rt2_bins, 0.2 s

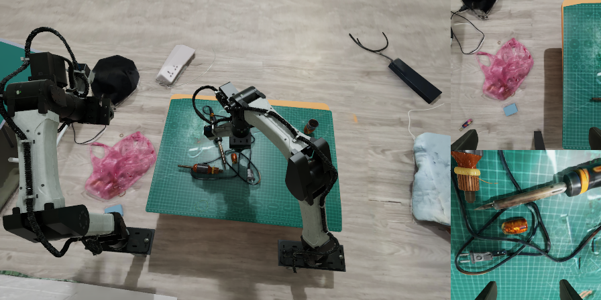R 328 -51 118, 6 2 -100, 100 8 6, 54. L 280 358 302, 46 0 -89, 2 -100 1, 94. Camera -133 -30 942, 46 2 -89, 8 -100 2

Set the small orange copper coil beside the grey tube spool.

0 125 137 102 125 132 141 112 128 128 128 128 128 128 0
